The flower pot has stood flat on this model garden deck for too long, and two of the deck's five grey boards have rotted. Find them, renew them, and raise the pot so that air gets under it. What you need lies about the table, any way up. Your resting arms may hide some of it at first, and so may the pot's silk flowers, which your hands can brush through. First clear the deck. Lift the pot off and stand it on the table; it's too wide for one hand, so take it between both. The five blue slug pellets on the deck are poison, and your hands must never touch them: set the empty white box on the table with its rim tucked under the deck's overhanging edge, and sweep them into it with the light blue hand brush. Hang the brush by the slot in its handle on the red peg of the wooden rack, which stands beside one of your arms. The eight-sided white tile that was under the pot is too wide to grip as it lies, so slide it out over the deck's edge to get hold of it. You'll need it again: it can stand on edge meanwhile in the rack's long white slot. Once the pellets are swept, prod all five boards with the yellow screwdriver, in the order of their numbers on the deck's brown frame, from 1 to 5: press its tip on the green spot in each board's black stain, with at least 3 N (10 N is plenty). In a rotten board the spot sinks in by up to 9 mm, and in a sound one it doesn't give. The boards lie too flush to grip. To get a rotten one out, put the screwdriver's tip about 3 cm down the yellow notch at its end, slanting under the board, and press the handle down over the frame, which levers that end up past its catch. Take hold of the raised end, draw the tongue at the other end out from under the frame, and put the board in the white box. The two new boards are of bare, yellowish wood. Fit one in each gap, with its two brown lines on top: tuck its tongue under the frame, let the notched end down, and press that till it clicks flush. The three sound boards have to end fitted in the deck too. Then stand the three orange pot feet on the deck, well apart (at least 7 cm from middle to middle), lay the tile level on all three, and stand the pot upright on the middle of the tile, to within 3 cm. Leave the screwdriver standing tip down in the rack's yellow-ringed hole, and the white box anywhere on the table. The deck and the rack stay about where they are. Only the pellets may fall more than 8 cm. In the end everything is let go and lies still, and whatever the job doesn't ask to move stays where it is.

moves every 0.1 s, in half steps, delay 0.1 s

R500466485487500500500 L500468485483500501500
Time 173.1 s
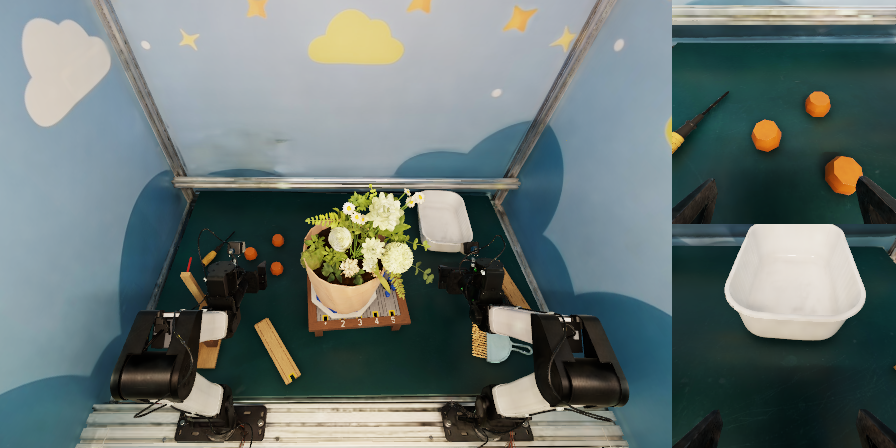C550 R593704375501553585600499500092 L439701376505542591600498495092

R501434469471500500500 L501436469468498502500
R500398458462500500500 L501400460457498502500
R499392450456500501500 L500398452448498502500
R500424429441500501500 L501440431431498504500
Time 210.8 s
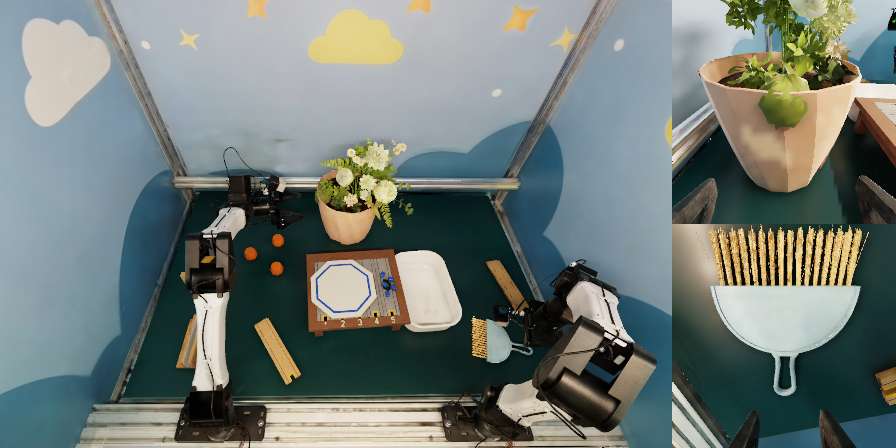C550 R626705322499600500527500596042 L477686421598509516516498401092

hold
hold
hold
hold
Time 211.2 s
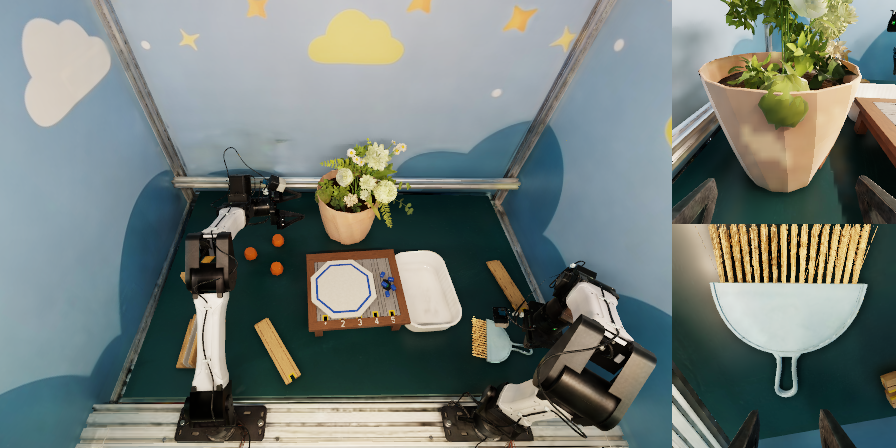C550 R627705322500600499526501597042 L477686421598509516516498401092

hold
R498526501
R498554501
R498564501
R503558507
R509540515506502495500
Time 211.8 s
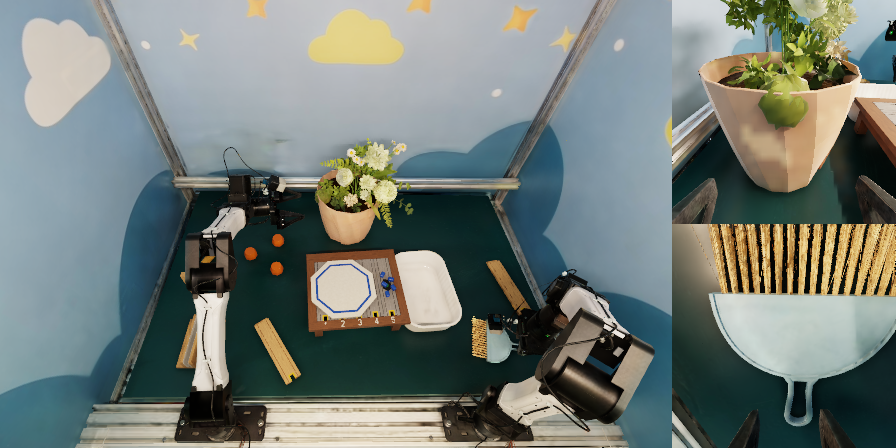C550 R625713320497600496526504596042 L477686421598509516516498401092

R510532517508502494500
R509530515506502495500
R508530512505502496500
R507520510
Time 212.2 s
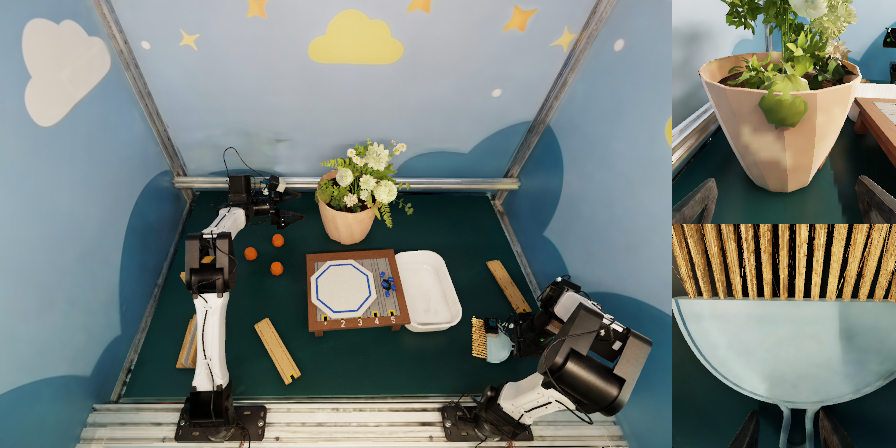C550 R626720321498600498526503597042 L477686421598509516516498401092

R504508509
R504508509
R506508508
R506508508503502496460
R504508509503502496460
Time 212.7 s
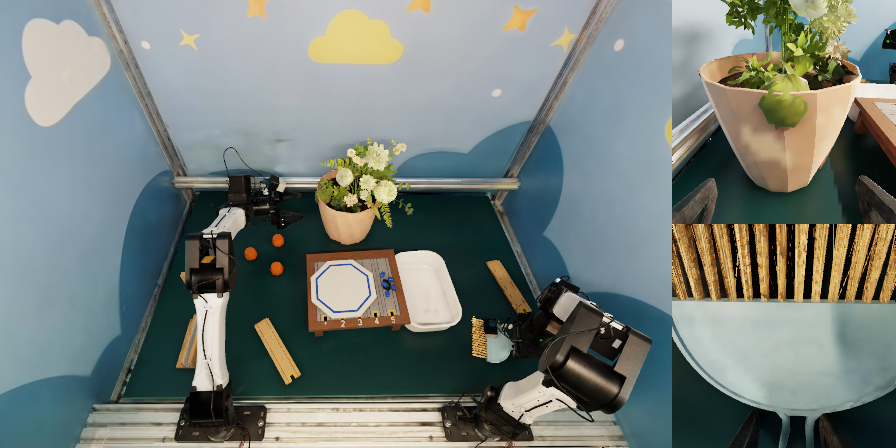C550 R626720321499600498526502597033 L477686421598509516516498401092

R501508502500502500477
R501508502500502500477
R501508502500502500477
R501480502
R501452502
R501426502
R500400504
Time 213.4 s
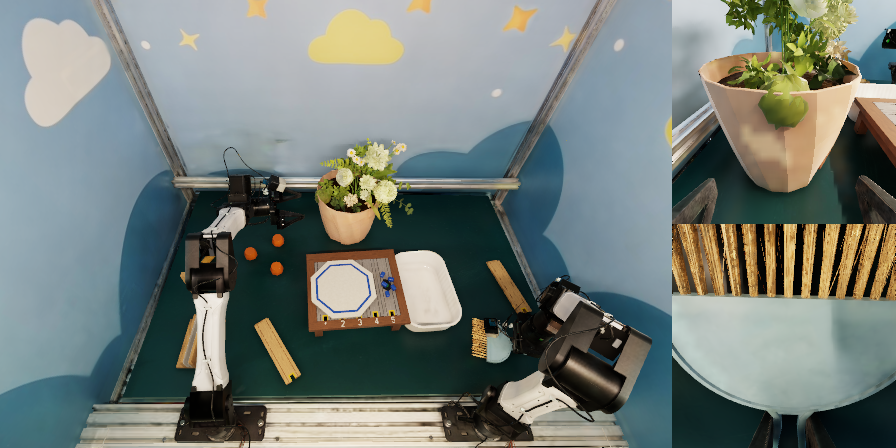C550 R626719321499600498526502597024 L477686421598509516516498401092

R498418501
R492446493
R487474486
R489480490
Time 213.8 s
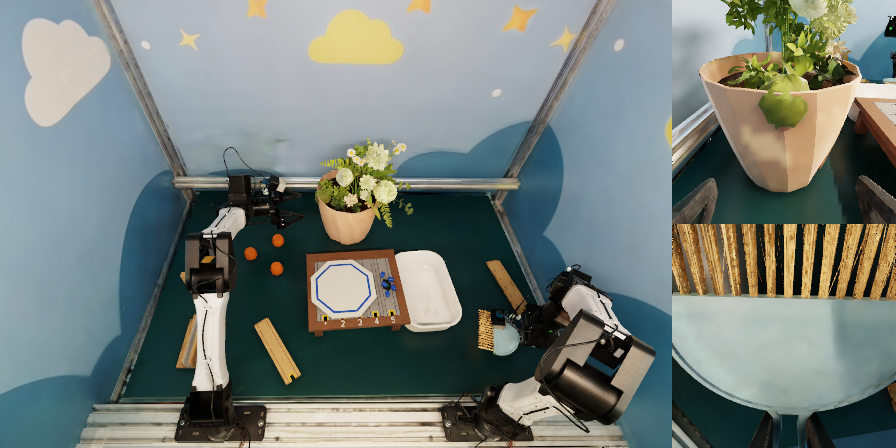C550 R628710323501600500526499596024 L477686421598509516516498401092

R494480496
R495480498
R498480501
R500482504
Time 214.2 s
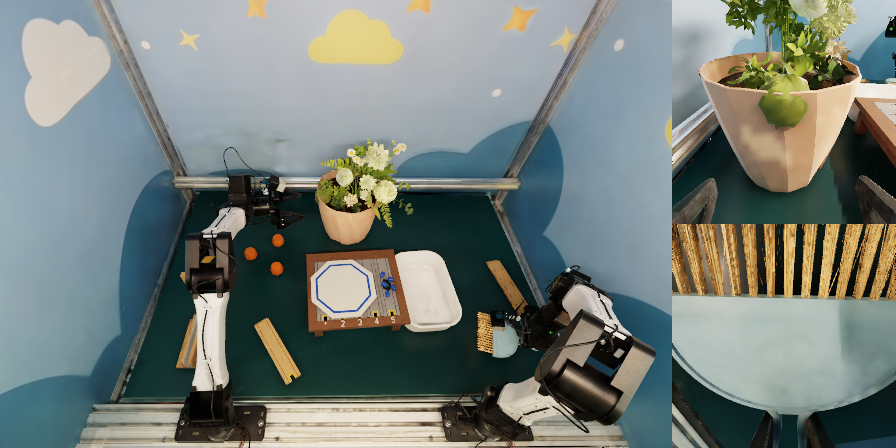C550 R626710321499600498527503596024 L477686421598509516516498401092

R500490504
hold
hold
hold
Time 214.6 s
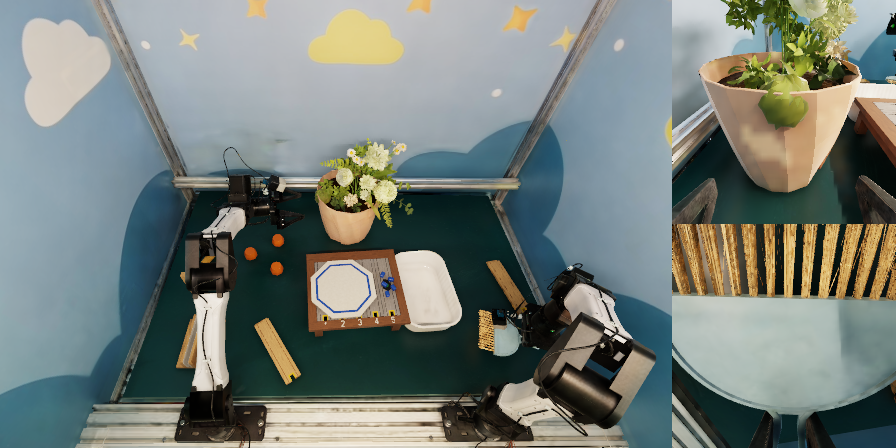C550 R627708322500600499527502596024 L477686421598509516516498401092

hold
R499484507501510502490 L509490472505496502492
R498466510501522502490 L517482446510492502492
R498452514502530504490 L523466425517488503495
R492448511499534507490 L526426433534484506491
R485450505498536510490 L531404439545482506491
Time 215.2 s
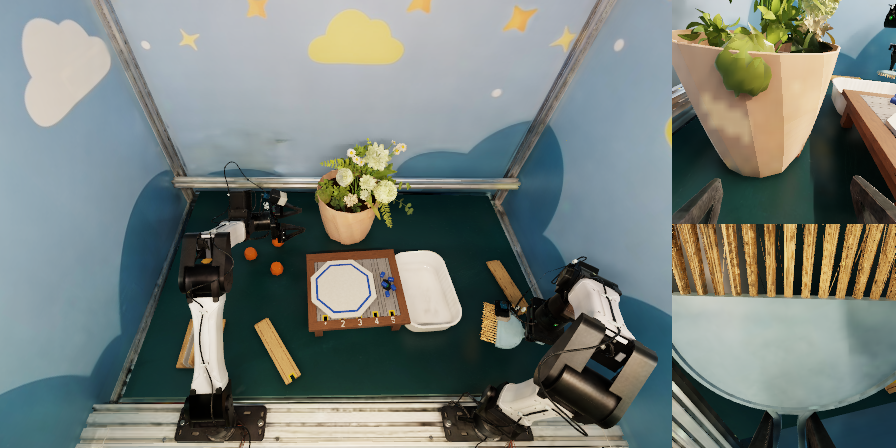C550 R628702324500600500536500593024 L478692410598511518519492402083

R479452503497536512490 L531406439545482506495
R472456502495538513490 L527420439542480505491
R468458502493538514490 L524434438537478505492
R466460503493538514490 L524438438536478505500
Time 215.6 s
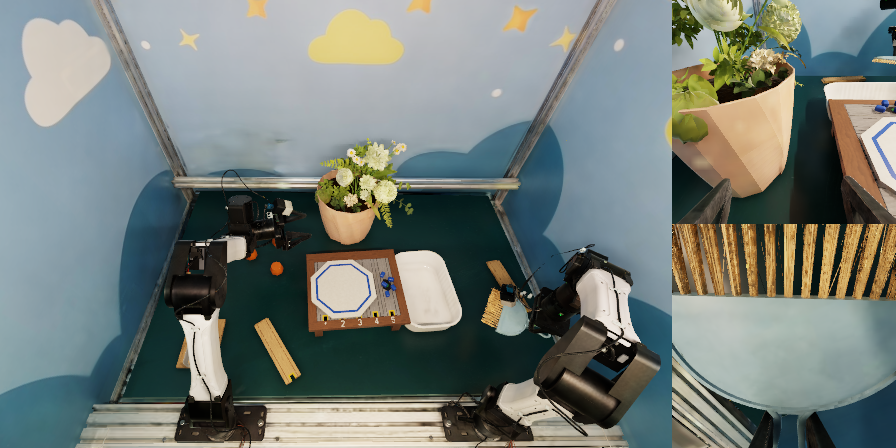C550 R626693326498600501552500586024 L483683397596510525524507403071

R460464505492538517490 L523436436535478504491
R455468508491538518490 L523434436535476504491
R450472510490538520490 L522436434535476504495
R442480512488536521490 L521440435532476503491
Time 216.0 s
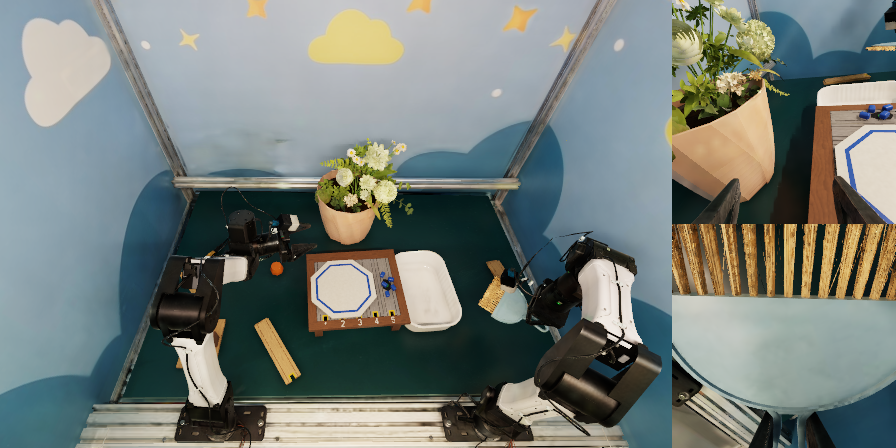C550 R623687327494600501564503577024 L487679385594510532530517406061

R433484513486536522490 L519440436532476503492
R428486516484536523490 L519444436532476503500
R421492519482536524490 L518446434532474503493
R414498520482536522490 L516448435532474503493
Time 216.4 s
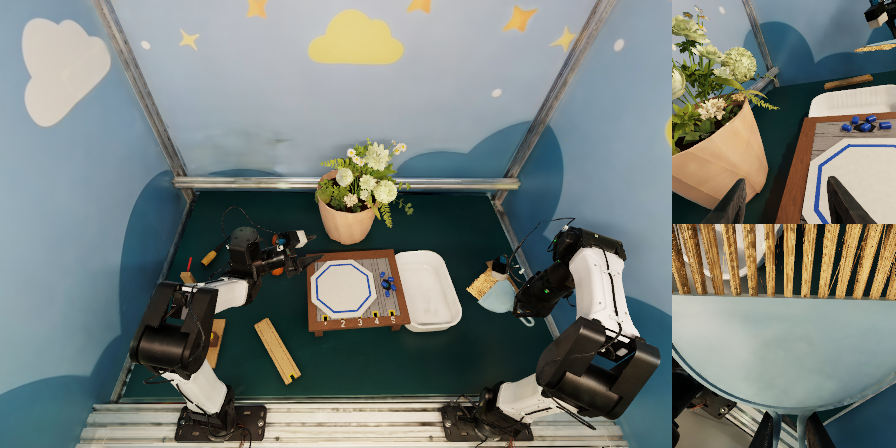C550 R614683330487599498574512566024 L492673372592508539536528411053

R410502520480536523490 L513450434530474504500
R407502519480534523490 L511452438530472504500
R408502521479534521490 L509456438528472503500
R406504520479534521490 L510466440524472504500
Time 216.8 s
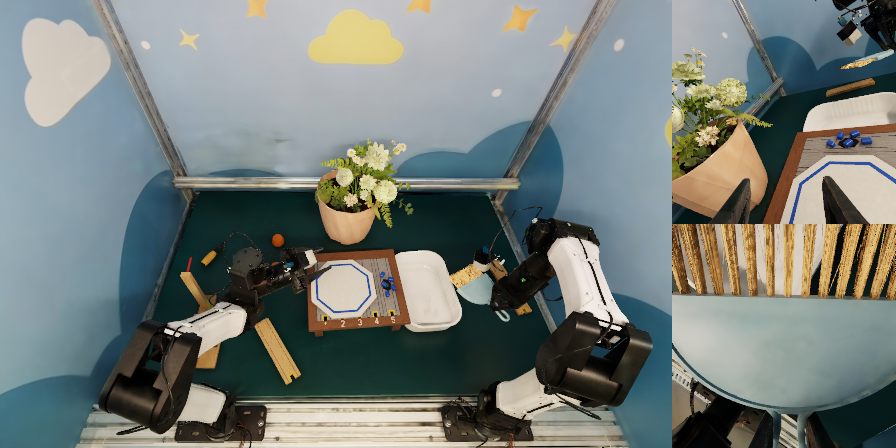C550 R598682333476597491581525553024 L497665356589503546541541419047

R430504515483526517490 L499480465517474503500
R429502513483526515490 L497484466515474504500
R424500513481528516490 L499486461515472504500
R407500515479528516490 L504482443516472506500
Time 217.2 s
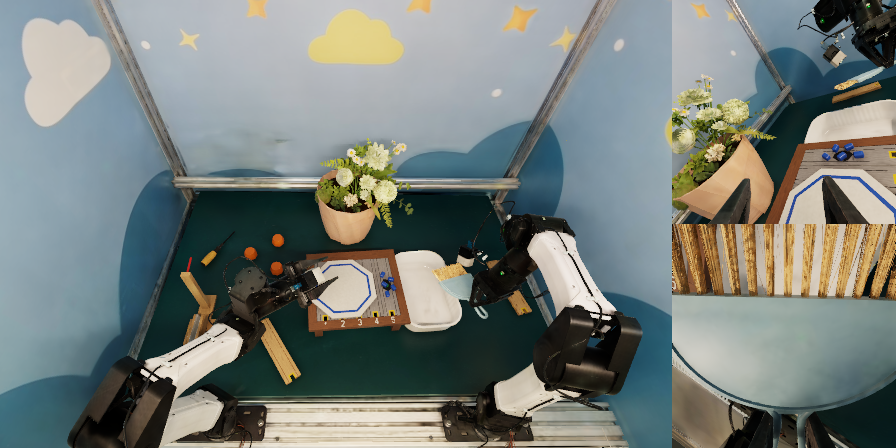C550 R588682335470594487584533542024 L500660348586499551545549425047

R428502511483522515490 L499482461515476504500
R428498511482526513490 L494486468513472505500
R423492514482528513490 L495494465511468506500
R408490516480530514490 L502492444514470507500
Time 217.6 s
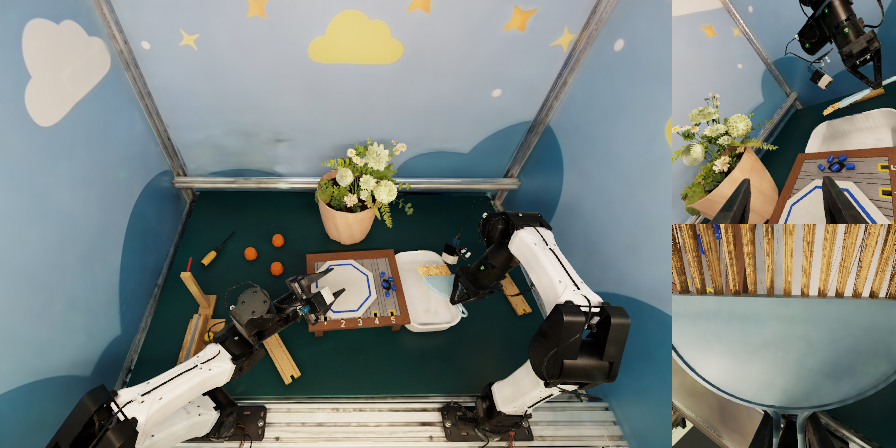C550 R575681336463591482586541529024 L504656336583495555548556432047

R429492513484524514490 L493488466513472505500
R432490516484528514490 L478498504508470503500
R428484520483530515490 L471508527504472503500
R418480523483532515490 L476510520501480502500
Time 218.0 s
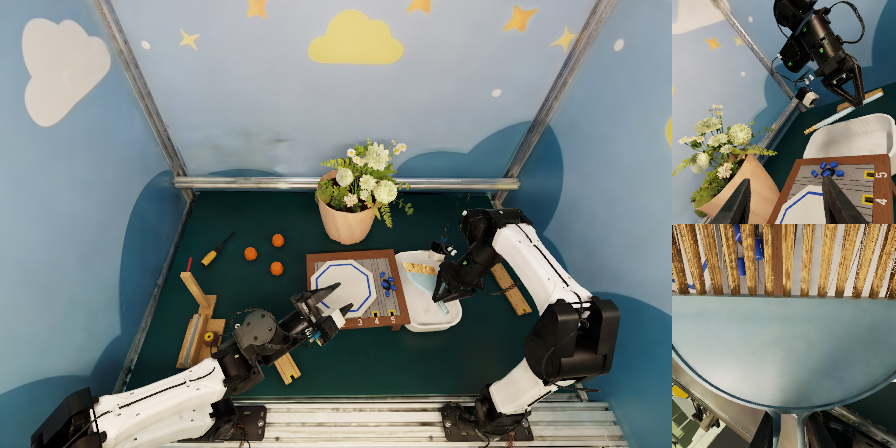C550 R564679336457588479587547516024 L507654327580493559550560438047

R408474525482534517490 L482506513501486502500
R409470527482538517490 L485504509502490499500
R419472529483536517490 L487502506502492499500
R418468532484536518490 L492496502
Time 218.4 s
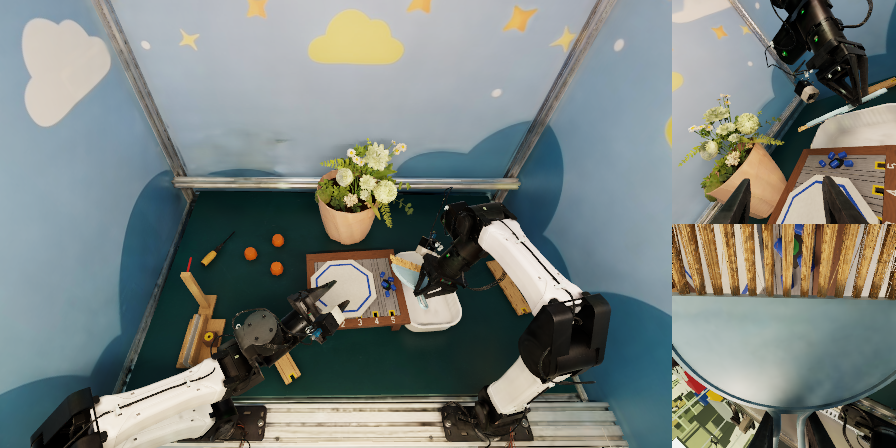C550 R551674337449583478586552499024 L505656329577495564553561441047

R416466533482538519490 L496488500
R427472532484534518490 L497488499
R420470533483534521490 L502492499
R417468534481536525490 L502494499
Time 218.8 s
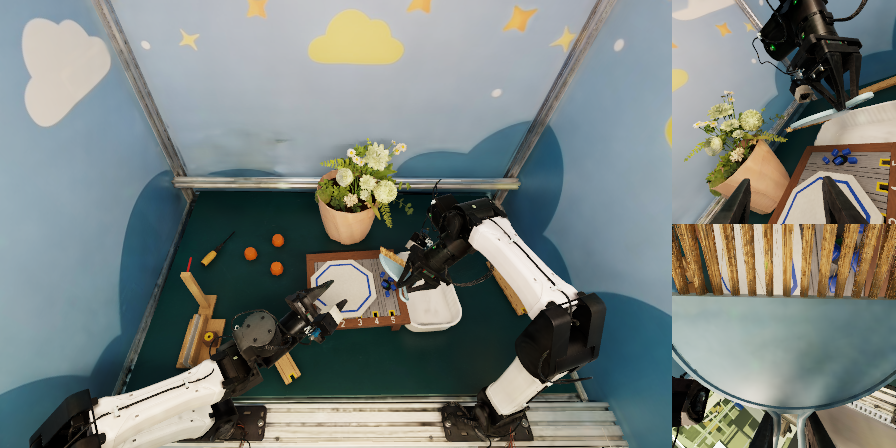C550 R540669338441578480581556481024 L504655330575494565554561443047

R425472533486530522490 L502494499
R422470532484528523490 L502496499
R424470531484526523490 L504496498
R424470531484524523490 L502496499
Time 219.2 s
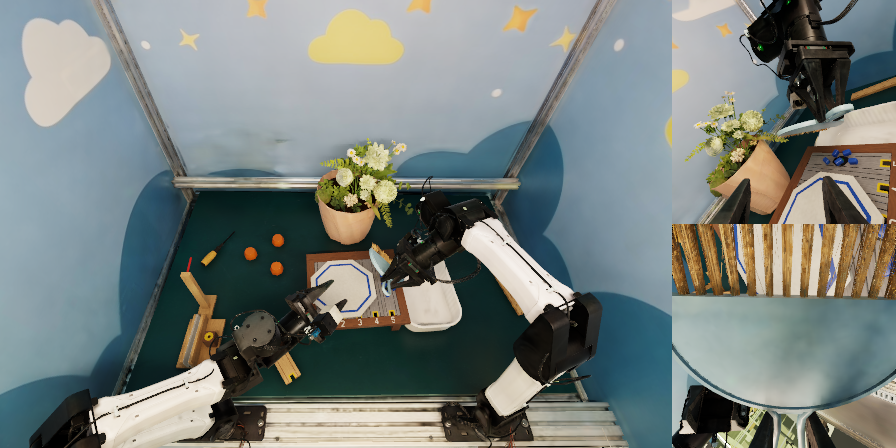C550 R531665339433572482572558463024 L504655330575493565555561443047

R441478530490518520490
R449482528491514518490
R454484524492512517490
R453486522494508516490
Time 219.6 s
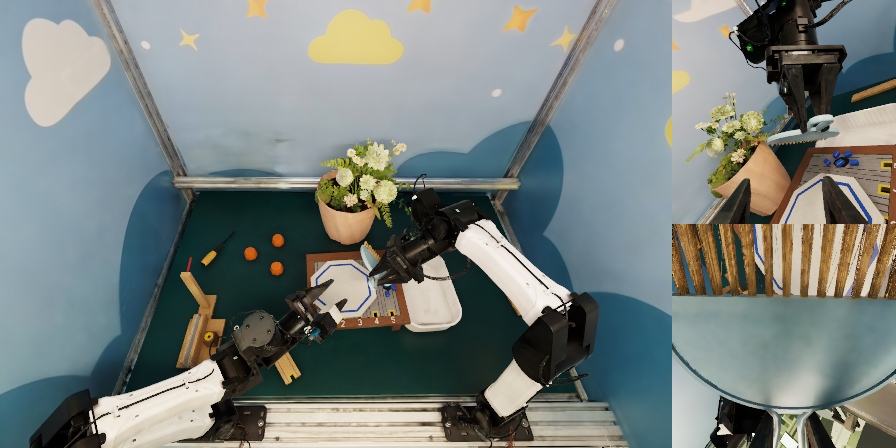C550 R523662340427566482565558451024 L504655330575493565555561443047

R457486520496506515490
R461488520498506514490
R465490521498506514490
R465490521500504513490
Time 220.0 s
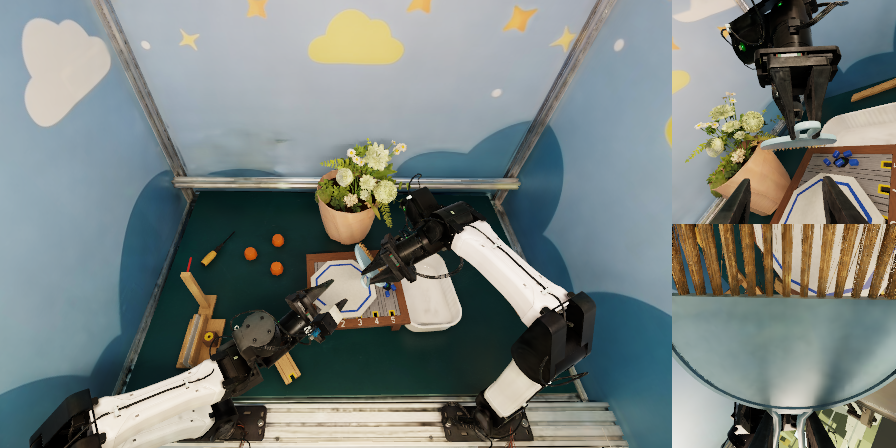C550 R519660340424563482561558445024 L504655330575493565555561443047

R466492518500504513490
R468494517500502513490
R475496516502500510490
R482500517504500509490
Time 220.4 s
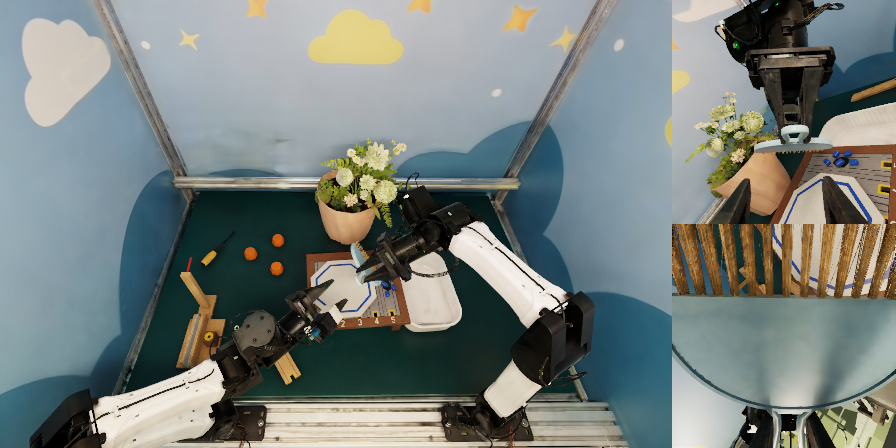C550 R516658340422560482557557442024 L504655330575493565555561443047

R483502517506498508490
R484502518506498508490
R485504516506498508490
R485504516506498508490
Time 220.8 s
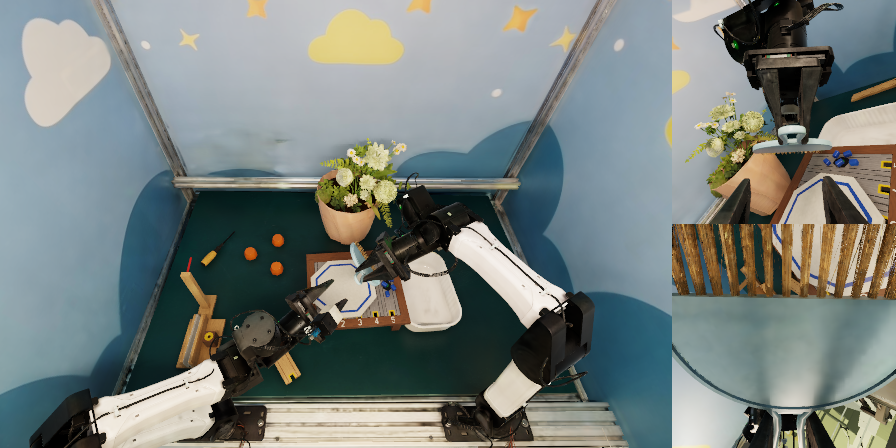C550 R516658340421559482557558441024 L504655330575493565555561443046

R487504515505498506490
R492506511
R495506504
R498504501
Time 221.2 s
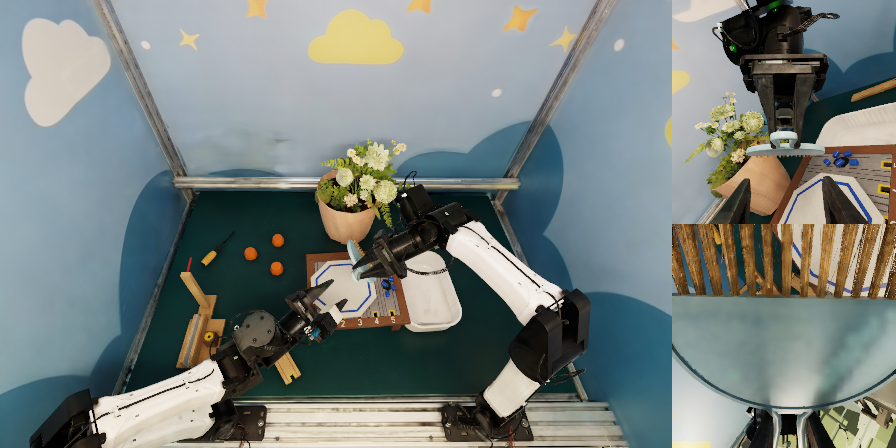C550 R514658342420557483555560442024 L504655330575493565555561443046

hold
hold
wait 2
L515498513499502498500
L527496525
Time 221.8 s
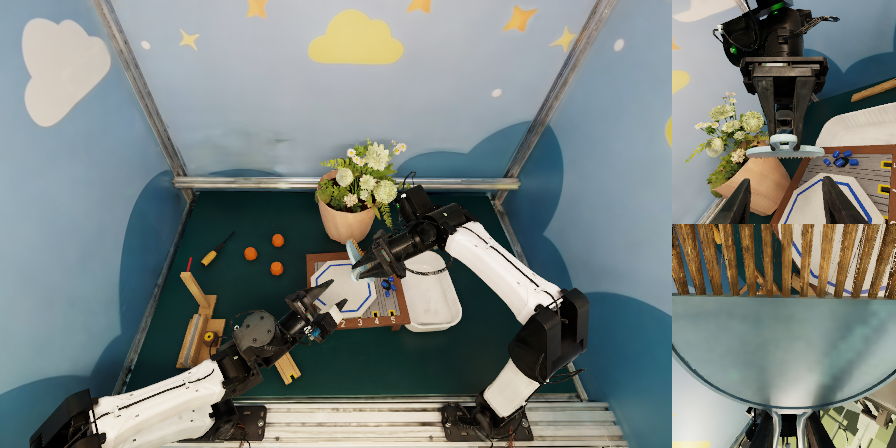C550 R514659342420557483555561443024 L504655330575493565555561443046

L537486531497502495500
L537482531498502492500
L525474519499504489500
L518468516503504488500
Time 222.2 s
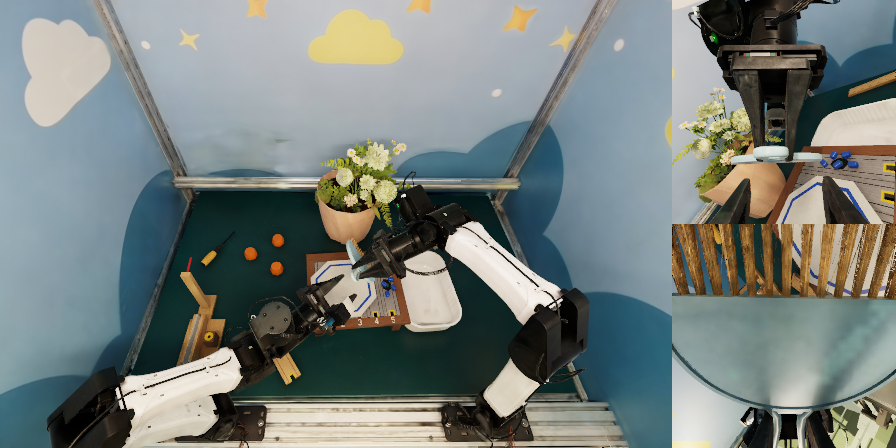C550 R514659342420557483555561443024 L510657335576498565553561441046

L516474515502502490500
L518482514503502492500
L513486509502502495500
L511486508502502495500
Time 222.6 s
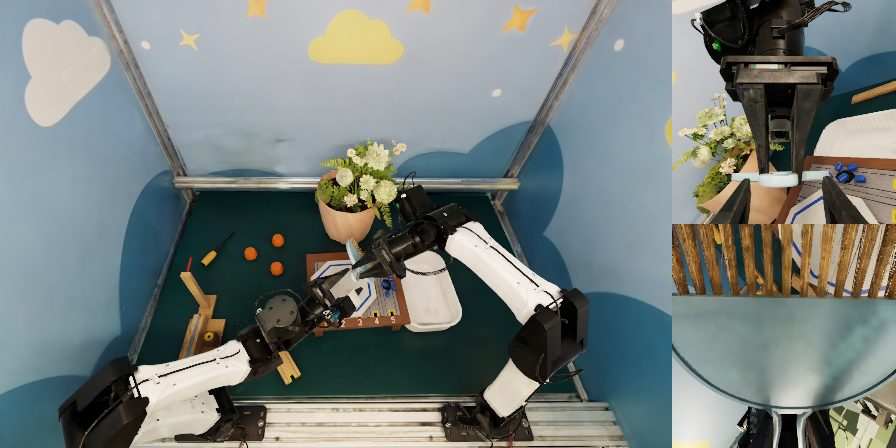C550 R514659342420557483555561443024 L513655337576496565554560441046

L509482509501502493500
L512484512502502495500
L513486514
L511488508
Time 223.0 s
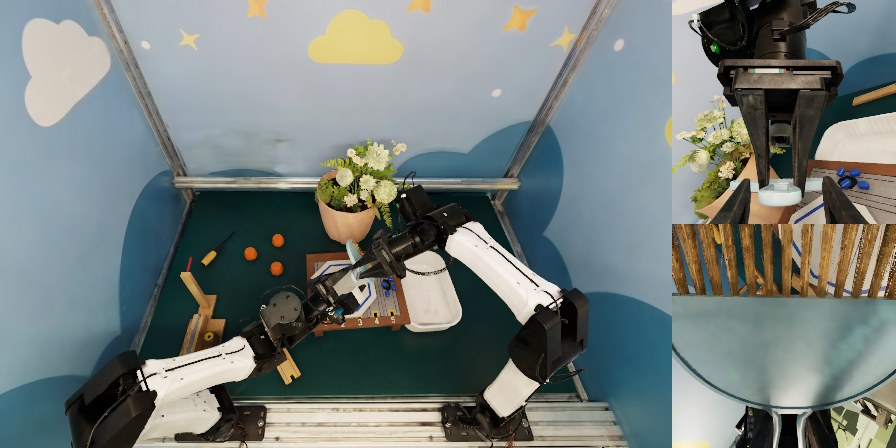C550 R514659342420557483555561443024 L515655339576495565554560441046

L504488505
L501488502
L501490502
L501490502
L501490502502500495460
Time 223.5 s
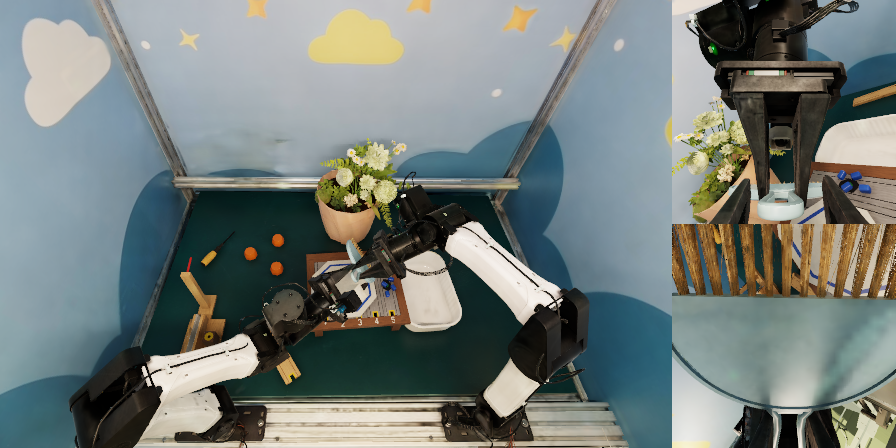C550 R514659342420557483555561443024 L516654340576495564554560441046

L500492500500500496460
L503498496499502498474
L501498497499500498477
L501496497499500498477
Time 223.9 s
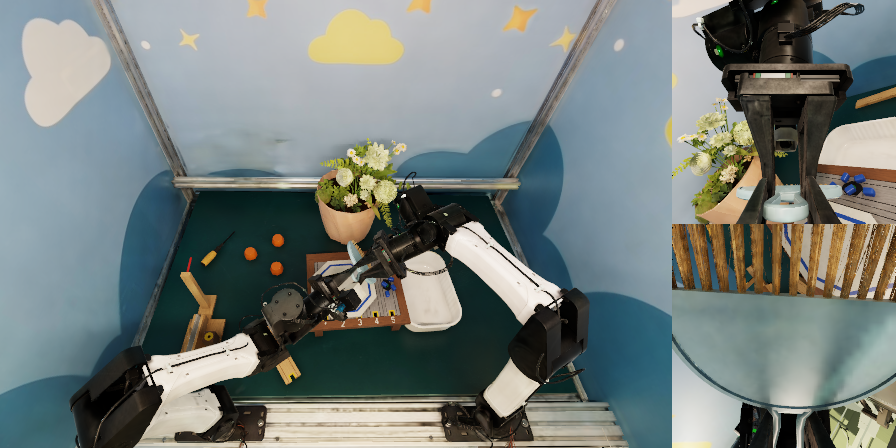C550 R514659342420557483555560442024 L516654340576494565555560442024

L502496499499500498477
L500498500
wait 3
R500498500503500501521
R500498500502500499521
R500498500502500499518
hold
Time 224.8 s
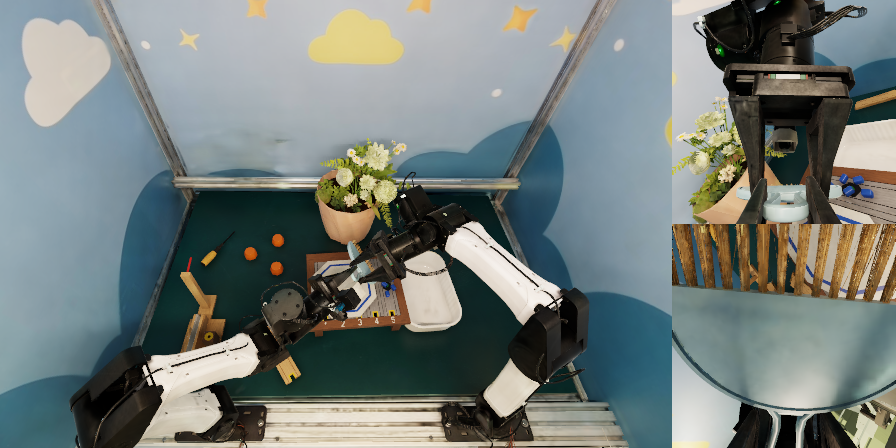C550 R514659342420557483556561443043 L516653340576494565555558441024

R502498504
R504498503
R526482508
R551464514
R554460512
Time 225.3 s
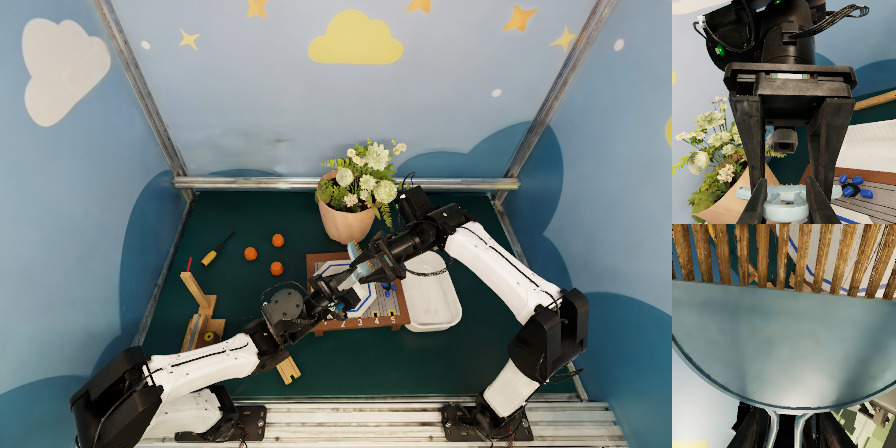C550 R515658342420558483556561444043 L516653340576494565555558440024

R565458512503496501500
R569470501502490499500
R566488500510482498500 L509490509490506507490
R564508499518476496500 L520480519475510514490
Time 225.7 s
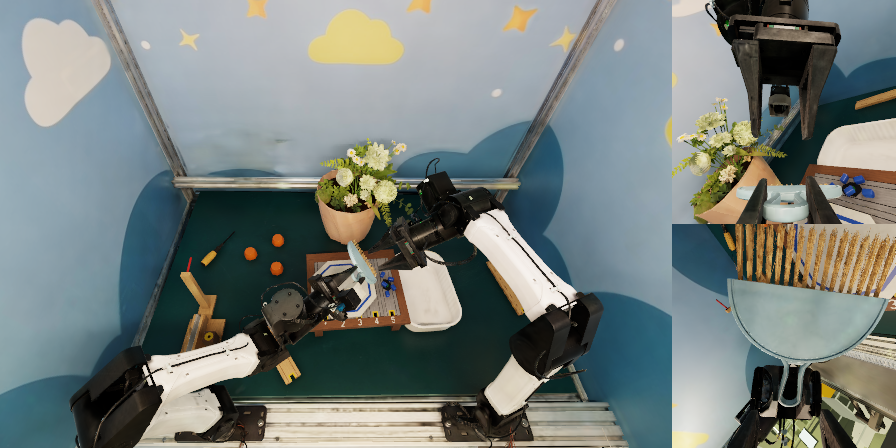C550 R524651345420558487555564447043 L516653340576494565555559441024

R556528496524470495500 L528482527465516519490
R554534497531468496500 L526504528455518526490
R554536501538468496500 L526542523445520533490
R555540505541468494500 L529570520439522540490
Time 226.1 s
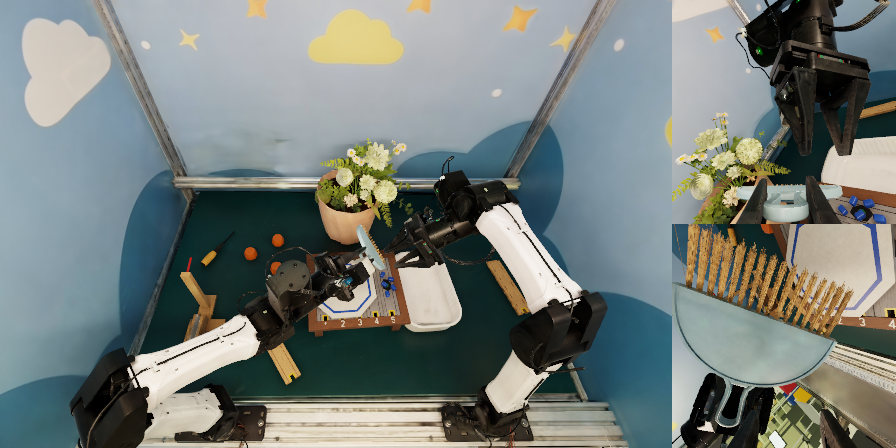C550 R534651347422561488561572466043 L520641345580500560550556434024

R556542502540466492500 L528576518439522540490
R556538502542466491500 L525570515438520538490
R557534500543466493500 L521566512439520535490
R557536500543466493500 L519562509440520532490
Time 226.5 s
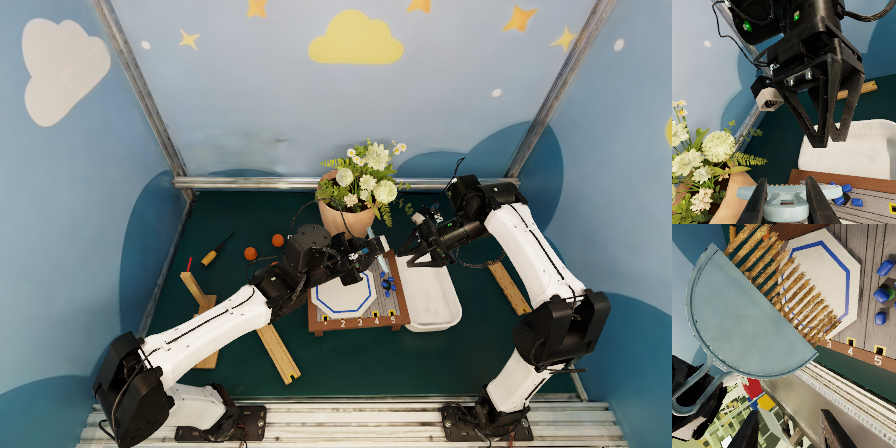C550 R542656349425565491566575492043 L527643351583525550535547419024

R558532497543466493500 L516564506440520532490
R556528496546466494500 L515566504438520533490
R556524496546466494505 L512568503438520533490
R555526499546466494505 L509568500441520534490
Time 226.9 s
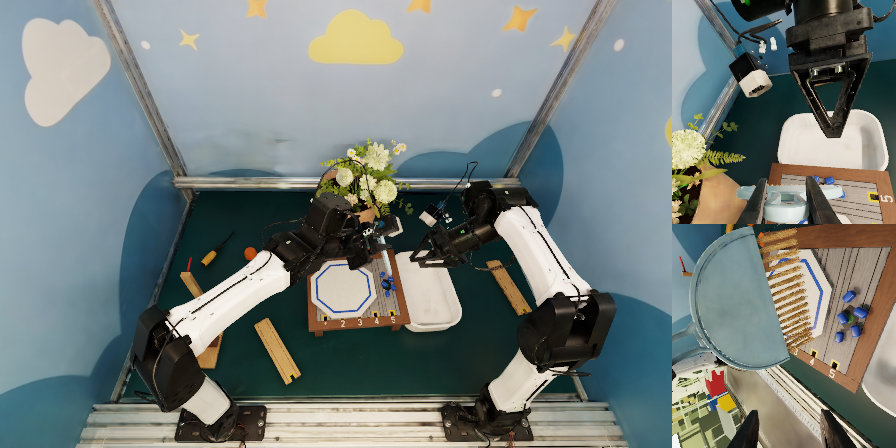C550 R550660351427568494567573515043 L532645356583542538524534409024

R554526503548464495500 L506578495441520534490
R554528503548464495500 L503582492443520533490
R553526504548464495500 L493594481453516526490
R553526504548466495500 L484600475463510520490
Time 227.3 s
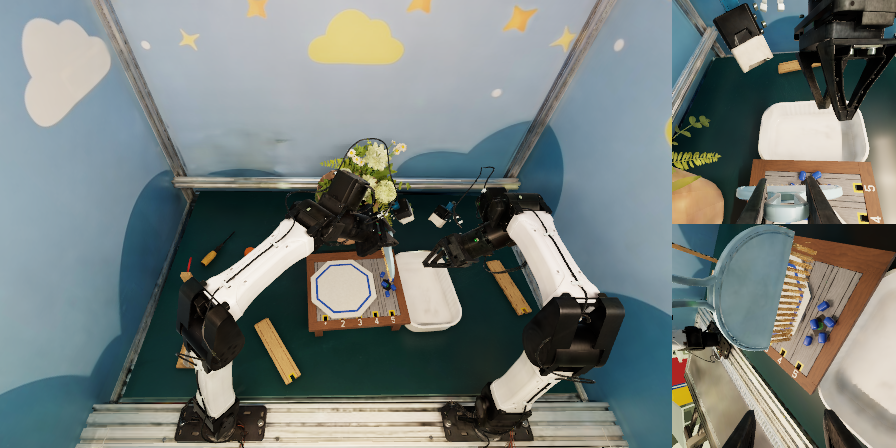C550 R559664352429571500563563545048 L538651362579559519512516402024

R553524504548466495500 L478580468472506515490
R553524504548466495500 L482554475478506510490
R551524505548466495500 L484532481483504506490
R551526505548464495500 L487530482485504505490
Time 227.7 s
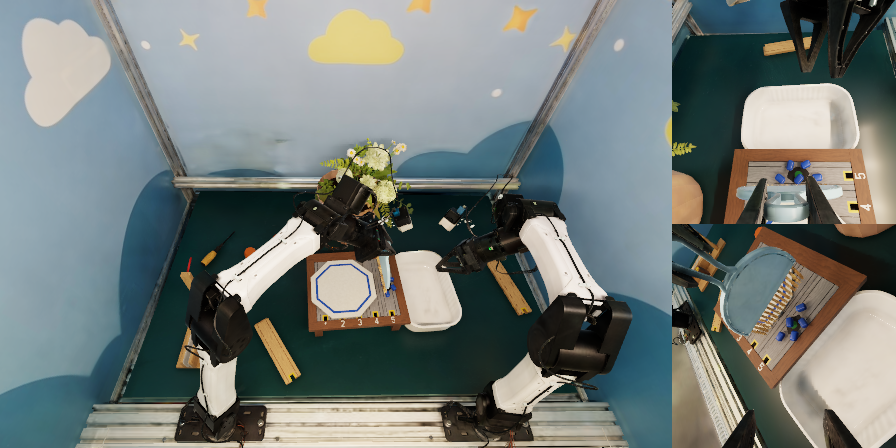C550 R567668353430572506557550565048 L537659360576564513509509401024

R550526503548464495500 L486530484486502507490
R550524503548464495500 L486530484486502507490
R545524501545466497500 L487530486486502507490
R537520503539470499500 L489526490489502505490
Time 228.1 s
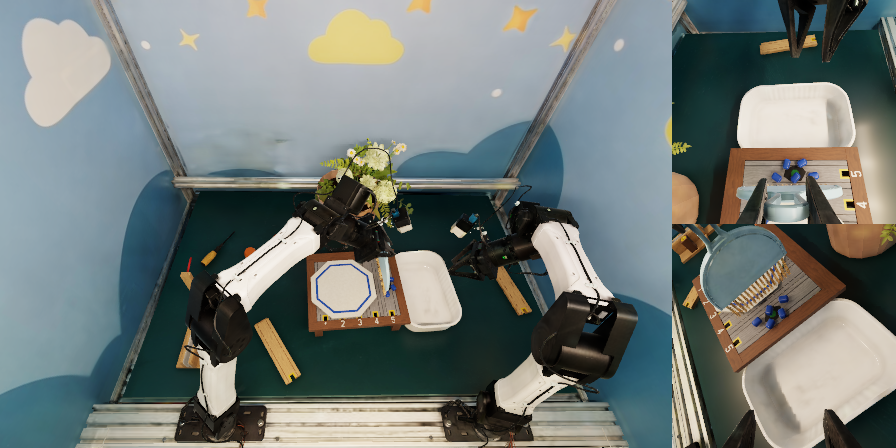C550 R577672355431571514545528585048 L537660359575565510508506401024

R529518500531474501500 L494518492493500503490
R515512500520482504500 L498510496
R510512498513486505500
R507514497510488507500
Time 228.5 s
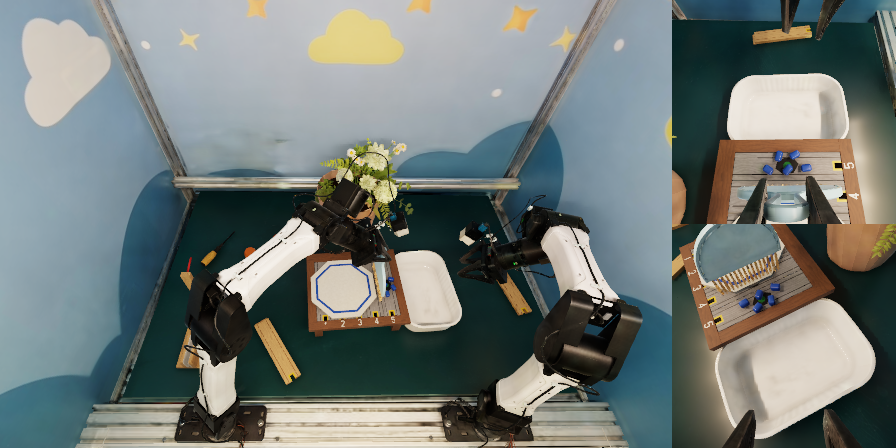C550 R582673356432571518535509593048 L535663358574567507508502400024

R510516498508490507500
R510516498506490508500
R511516499507490510500
R510516498505490511500
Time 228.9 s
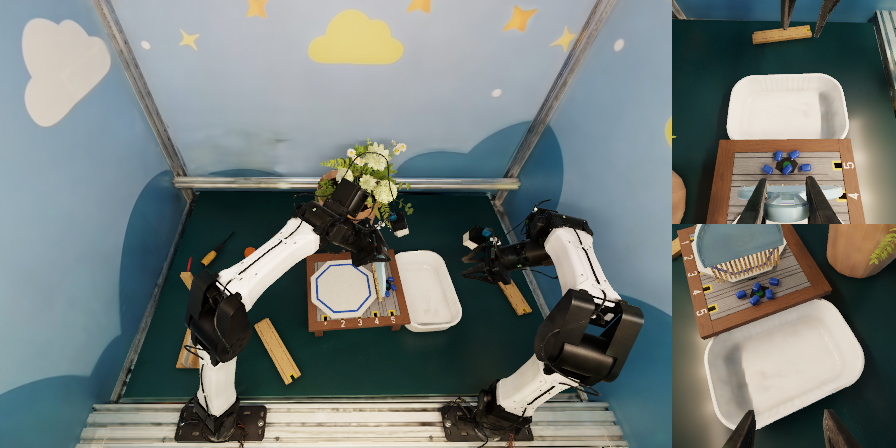C550 R585674356432571521530501596048 L535663358574567507508502400024

R505514496501494511500
R497512495496496511500
R493510494492498511500
R493510494490500511500
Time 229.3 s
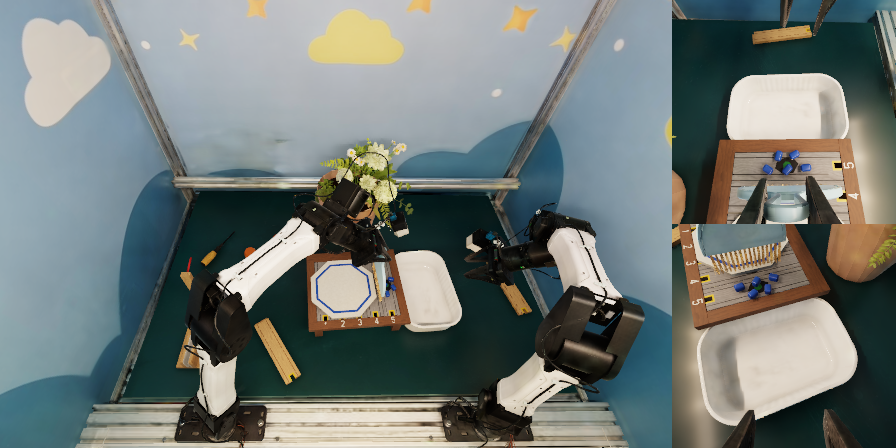C550 R586675357432570521526495597048 L535663358574567507508502400024

R493510494490502511500
R495508494490502511500
R494506492490502511500 L501496502
R494504492491502509500 L501496502
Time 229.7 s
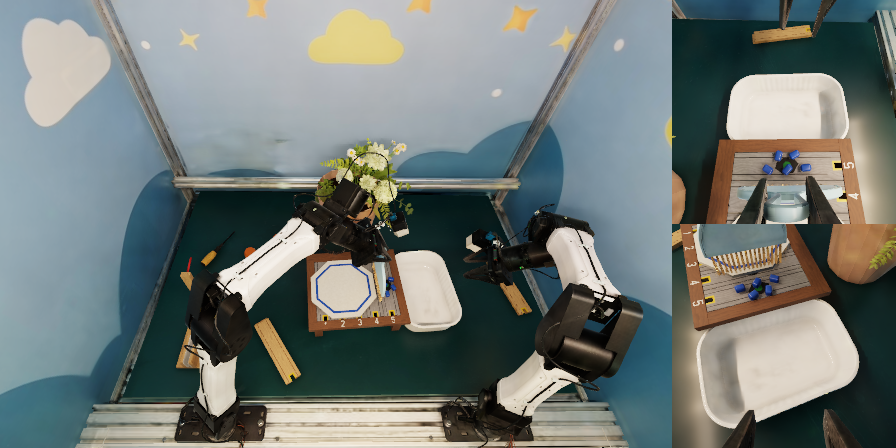C550 R586676357431569521525496597048 L535663358574567507508502400024

R496502491494502505500
R497500493 L501496502
R498498496
hold
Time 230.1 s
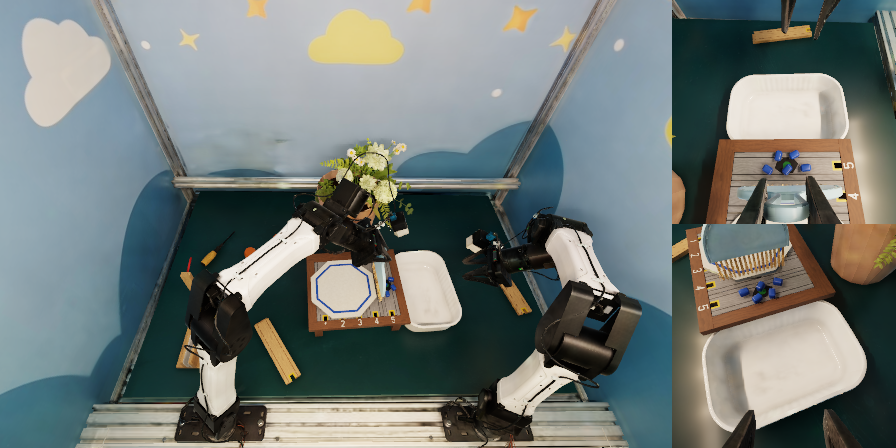C550 R585676356428567519526500597048 L535663358574567507508502400024

hold
hold
hold
L503504501503502496490
L503512501506502495490
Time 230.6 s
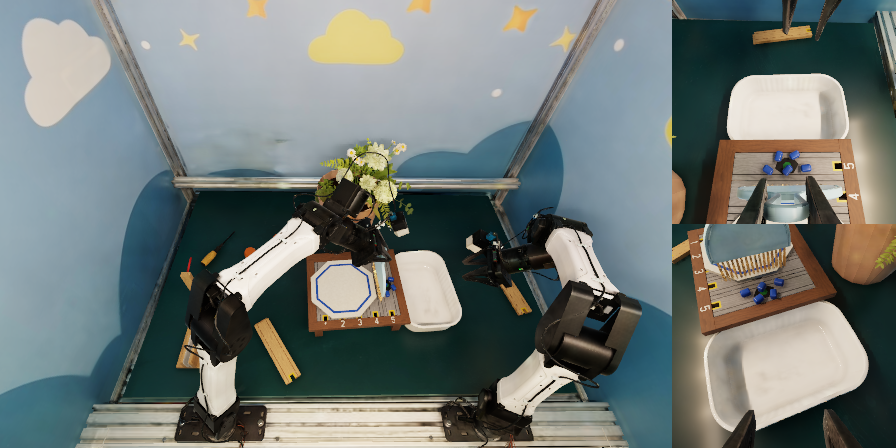C550 R585676356428567519526501597048 L535663358574567507508502400024

L502524499505502496490
L499534494
L498516492
L498500492
